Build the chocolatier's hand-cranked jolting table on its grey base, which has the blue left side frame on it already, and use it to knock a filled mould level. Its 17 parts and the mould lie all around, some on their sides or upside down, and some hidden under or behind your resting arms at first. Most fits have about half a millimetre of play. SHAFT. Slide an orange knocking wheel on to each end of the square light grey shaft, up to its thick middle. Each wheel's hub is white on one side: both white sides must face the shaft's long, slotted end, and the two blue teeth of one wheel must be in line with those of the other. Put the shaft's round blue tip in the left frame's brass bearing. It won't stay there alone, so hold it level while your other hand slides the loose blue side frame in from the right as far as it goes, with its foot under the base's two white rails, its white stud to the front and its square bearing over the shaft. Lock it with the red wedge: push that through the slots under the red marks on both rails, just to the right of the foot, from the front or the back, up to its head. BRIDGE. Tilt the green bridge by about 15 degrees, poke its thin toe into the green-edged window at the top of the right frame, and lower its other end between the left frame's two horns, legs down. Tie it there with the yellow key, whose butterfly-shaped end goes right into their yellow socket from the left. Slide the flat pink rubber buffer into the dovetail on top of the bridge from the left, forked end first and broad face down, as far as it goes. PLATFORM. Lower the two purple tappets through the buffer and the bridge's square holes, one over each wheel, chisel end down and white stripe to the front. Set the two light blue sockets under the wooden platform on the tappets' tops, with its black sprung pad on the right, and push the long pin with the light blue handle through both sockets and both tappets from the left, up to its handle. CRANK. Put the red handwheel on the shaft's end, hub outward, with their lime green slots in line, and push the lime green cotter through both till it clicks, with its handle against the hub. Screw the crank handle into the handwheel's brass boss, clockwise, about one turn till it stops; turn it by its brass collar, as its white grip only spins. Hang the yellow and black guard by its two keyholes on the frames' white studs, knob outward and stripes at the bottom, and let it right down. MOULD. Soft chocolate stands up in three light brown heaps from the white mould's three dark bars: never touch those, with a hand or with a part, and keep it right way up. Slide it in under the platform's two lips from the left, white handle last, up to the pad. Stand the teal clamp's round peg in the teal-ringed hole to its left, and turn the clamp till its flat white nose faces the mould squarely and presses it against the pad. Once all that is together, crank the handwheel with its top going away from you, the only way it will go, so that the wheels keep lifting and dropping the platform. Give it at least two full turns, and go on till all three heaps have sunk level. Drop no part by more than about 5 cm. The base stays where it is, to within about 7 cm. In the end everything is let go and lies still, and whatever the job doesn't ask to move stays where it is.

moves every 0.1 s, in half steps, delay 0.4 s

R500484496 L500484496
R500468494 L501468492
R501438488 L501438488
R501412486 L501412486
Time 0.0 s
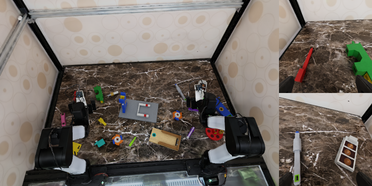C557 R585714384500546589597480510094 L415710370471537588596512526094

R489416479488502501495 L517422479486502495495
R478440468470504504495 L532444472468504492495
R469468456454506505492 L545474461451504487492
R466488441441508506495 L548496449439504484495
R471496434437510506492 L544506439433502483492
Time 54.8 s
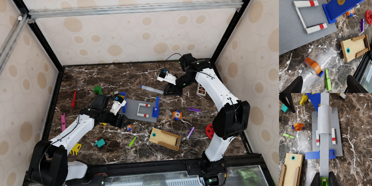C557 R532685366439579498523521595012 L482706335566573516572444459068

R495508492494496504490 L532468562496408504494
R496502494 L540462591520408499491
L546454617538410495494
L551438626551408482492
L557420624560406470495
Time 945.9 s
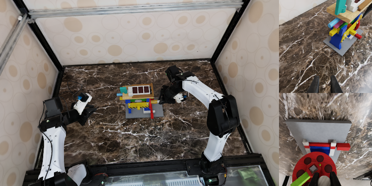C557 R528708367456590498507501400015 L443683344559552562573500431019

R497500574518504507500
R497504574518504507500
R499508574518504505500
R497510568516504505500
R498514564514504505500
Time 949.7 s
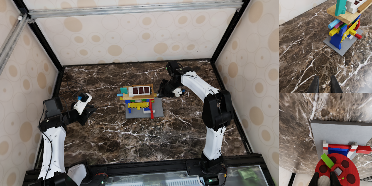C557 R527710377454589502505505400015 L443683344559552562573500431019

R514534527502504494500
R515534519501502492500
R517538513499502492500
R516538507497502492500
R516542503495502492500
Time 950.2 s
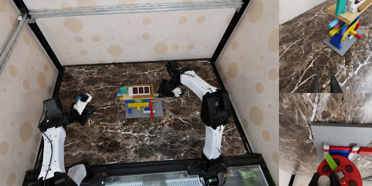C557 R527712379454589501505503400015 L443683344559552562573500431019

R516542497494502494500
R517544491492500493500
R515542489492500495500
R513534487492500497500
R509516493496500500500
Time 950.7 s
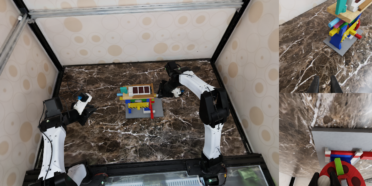C557 R527715380454589500505502400015 L443683344559552562573500431019

R504506496500500504500
R500500502504498504500
R498494506506498506500
R498492506506498506500
R498494506506500504500
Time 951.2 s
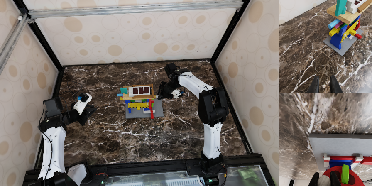C557 R527718379455589498505501400015 L443683344559552562573500431019

R500494506506500504500
R500494504506500504500
R500494504506500504500
R500494504506500504500
R500494504
R500494504
R500494504
R500494502
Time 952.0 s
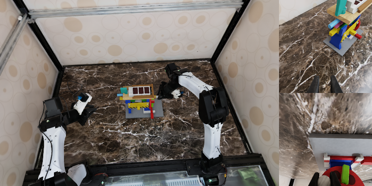C557 R527718379454589499505501400015 L443683344559552562573500431019

R500494502
R500494502
R500494502
R500494502
R500496502
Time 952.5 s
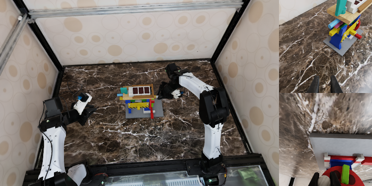C557 R527718379453588500505502400015 L443683344559552562573500431019

R500496502
R500496502
R500496502
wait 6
R502504494496500500500
R507510488494500498500
R512524479488500493500
R516538469485500489500
R517548457479498488500
R520558445475498486500
R520560439473498486500
R519562435471498486500
R517554431471498488500
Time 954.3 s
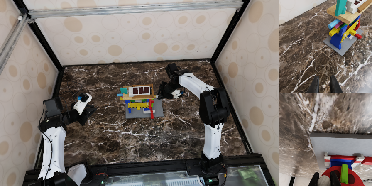C557 R527718379453588500505503400015 L443683344559552562573500431019

R517550429471496488500
R517548427471496488500
R517542427473496486500
R515540427473496486500
R517538425473498486500
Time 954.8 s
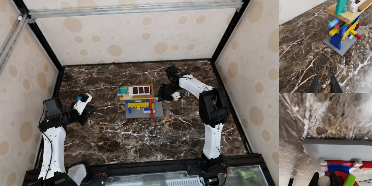C557 R527722377452588497506500400015 L443683344559552562573500431019

R514522449485498491500
R508512467492500493500
R509512461490500493500
R509514455488498493500
R510518439481498491500
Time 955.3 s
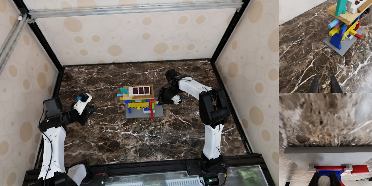C557 R528725372452587494506497400015 L443683344559552562573500431019

R511522423473496490500
R510518420473496490500
R510516420474496492500
R507512422474496492500
R506510420474494492500
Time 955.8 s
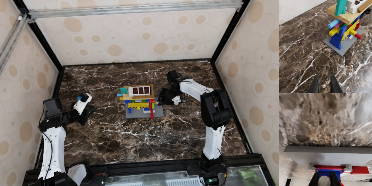C557 R528724372450587497506500400015 L443683344559552562573500431019

R505506430478496494500
R503502432478496494500
R500498436480496497500
R498494444484496497500
R497490454488496499500
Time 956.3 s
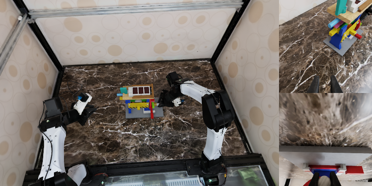C557 R528724369450587497506500400015 L443683344559552562573500431019

R496488468494498500500
R497496482498500498500
R499498490500500498500
R499498492500500496500
R500498498502502496500
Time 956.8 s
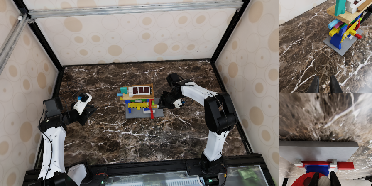C557 R528722365450587496507500400015 L443683344559552562573500431019

R502500504504502494500
R504500502504502496500
hold
hold
hold
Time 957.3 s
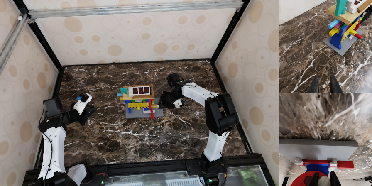C557 R528722365451587498507502400015 L443683344559552562573500431019

hold
R499498492
R499498488496500500500
R496492478492500501500
R492488471488498503500
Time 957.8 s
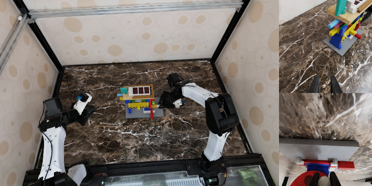C557 R528722365451587499507503400015 L443683344559552562573500431019

R490480469490498505500
R490472469491496507500
R488466473493496510500
R487466483497498510500
R485464491499498510500
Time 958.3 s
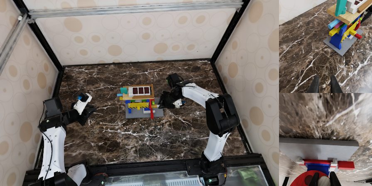C557 R528721365451587500506503400015 L443683344559552562573500431019

R484462497503498510500
R484460501503500510500
R484454505505500510500
R483454511507500511500
R483458517509500511500
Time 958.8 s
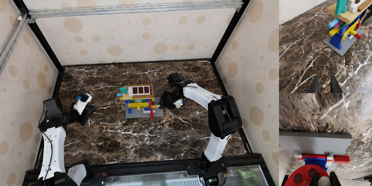C557 R528718363451587500507503400015 L443683344559552562573500431019

R487466517508500507500
R491478515504500502500
R491476519506500502500
R488470525508500505500
R483458537511500509500
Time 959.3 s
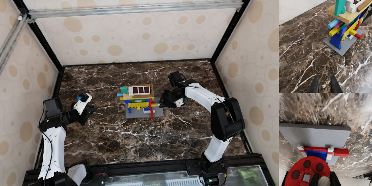C557 R528713363450586502506506400015 L443683344559552562573500431019

R479448549517502511500
R480452551517502511500
R482456553519502511500
R482458555519502511500
R484460557519502509500
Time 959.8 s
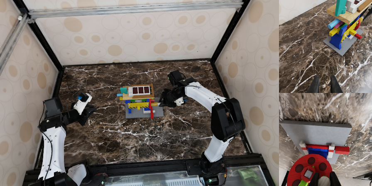C557 R528711364451587503506507400015 L443683344559552562573500431019

R484464557517502509500
R484466557515502509500
R487478545510500507500
R489478549510500507500
R491482543508500507500
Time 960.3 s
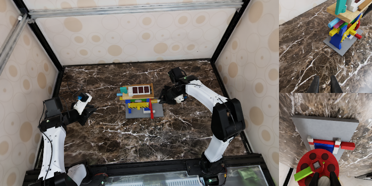C557 R527706369450586509505513401015 L443683344559552562573500431019

R495488540504500504500
R496492528500500504500
R497496520498500502500
R499500514496500502500
R499500514
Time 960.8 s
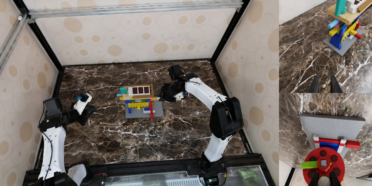C557 R527706370451587506505510401015 L443683344559552562573500431019

R499502510496500502500
R502504504492500501500
R502506498490498499500
R502508494488498499500
R502506496490498499500
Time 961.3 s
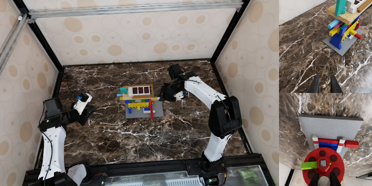C557 R528706370452587505505508400015 L443683344559552562573500431019

R502506498490498499500
R502506498492498499500
R502506500492498499500
R502506500492498501500
R502506500492498501500
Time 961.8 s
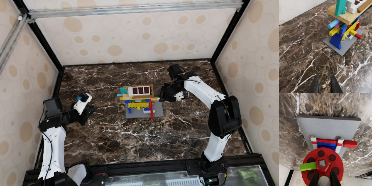C557 R528706369452588503505507400015 L443683344559552562573500431019

R502506500
R502506500
R502504498
R500504498
R500504498
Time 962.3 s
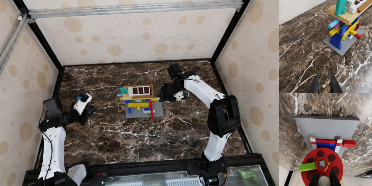C557 R528707369452588501506504400015 L443683344559552562573500431019

R500504498
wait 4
R499498514506502500500
R496492530514504501500
R494486554524504504500
R493478574532506504500
R493478572530506504500
R493480572528506504500
R495484572526506504500
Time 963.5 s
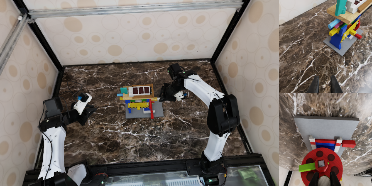C557 R528707369451587500506504400015 L443683344559552562573500431019

R497486572526506502500
R497490570524508502500
R500494564520506499500
R502500562518508497500
R504504560518506497500
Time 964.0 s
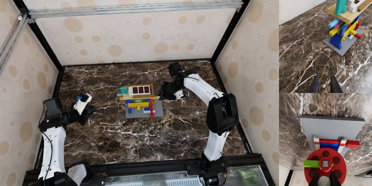C557 R528707372451587502507506400015 L443683344559552562573500431019

R504508552514506495500
R505510540510506497500
R506512530504504494500
R505506518502504496500
R503504510500502498500
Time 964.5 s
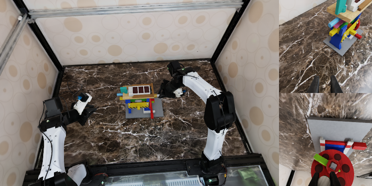C557 R527708376451587502506506400015 L443683344559552562573500431019

R504504506
R502502502498502500500
R500502498496500500500
R500502496
hold
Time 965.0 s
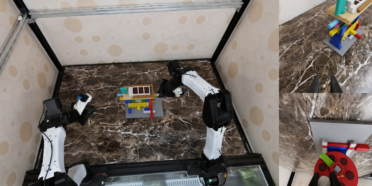C557 R527709377452588501506505400015 L443683344559552562573500431019

hold
hold
hold
hold
hold
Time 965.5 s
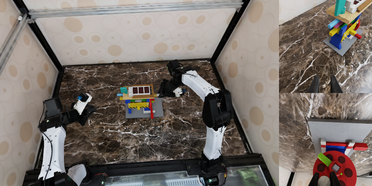C557 R527709377452588500506503400015 L443683344559552562573500431019

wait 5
R500502500500500500525
R498500498500500500524
R498498498500500500514
hold
hold
hold
R502490498
R506484498
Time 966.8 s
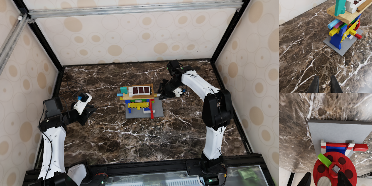C557 R528709377452588499506503400039 L443683344559552562573500431019

R516464497
R526446498
R532430498
R532422494
R527430488
R519440483
R511458481
R505464484
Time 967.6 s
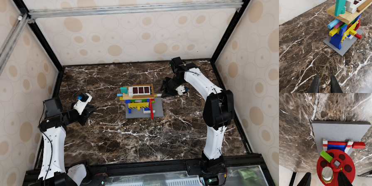C557 R532703378453588500505502400039 L443683344559552562573500431019

R501466488504498504500
R499464492506498504500
R498464494506498504500
R498464494508498505500
R498468496508498505500
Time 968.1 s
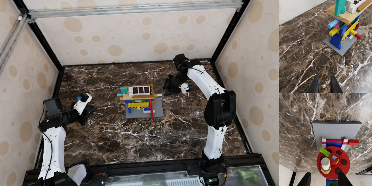C557 R535700377454589497505500400039 L443683344559552562573500431019

R498476496504498504500
R498492498
hold
R500508500
R500508502
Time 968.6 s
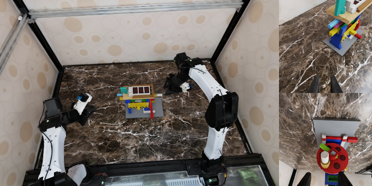C557 R535695376453588500506504400039 L443683344559552562573500431019

R500508502
R500508502
R500508502
R500508502
R500508502
R500508502
R500506502
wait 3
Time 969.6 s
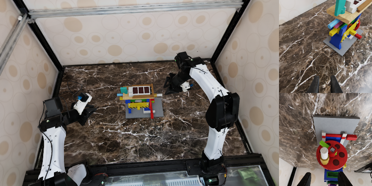C557 R535695376452588499507503400039 L443683344559552562573500431019

hold
R505500486506498496500
R510502473513494491500
R515506453521488485495
R518496443531484480495
R510494441542478477495
R504502440546476473495
R498518446548476471495
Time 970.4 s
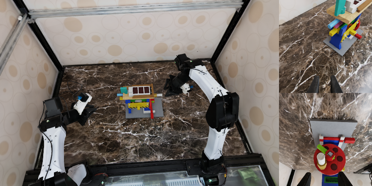C557 R537699373455589498508502400038 L443683344559552562573500431019

R493528451548478469495
R487534463550478469495
R482536471552480472495
R477536478554482472495
R473536484554482474495
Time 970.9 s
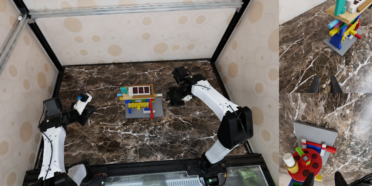C557 R537703356468594508526517405028 L443683344559552562573500431019

R468534494554484474495
R466534498554486476495
R466532506556486476495
R463534507556488478495
R477522516543496485495
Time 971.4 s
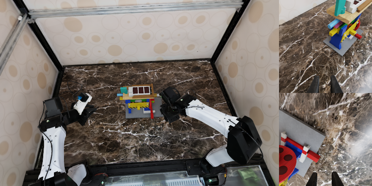C557 R532714344483595525549530418019 L443683344559552562573500431019

R481520521541496485495
R480514523541494487495
R483516517537494485495
R481518513533490484495
R485510519533492486500
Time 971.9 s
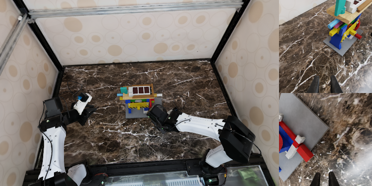C557 R525722341491589544564539434010 L443683344559552562573500431019

R489508517531492488500
R495504514527496490500
R495502514521498493500
R495502514516500497500
R495502512514502497500
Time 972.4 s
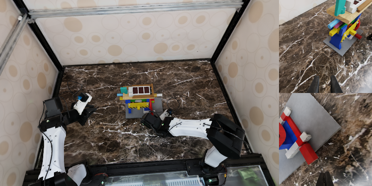C557 R521727343495583556572542445000 L443683344559552562573500431019

R495500512512502499500
R493500514512502499500
R491494513512502501500
R493490514512500501500
R493484512512500503500
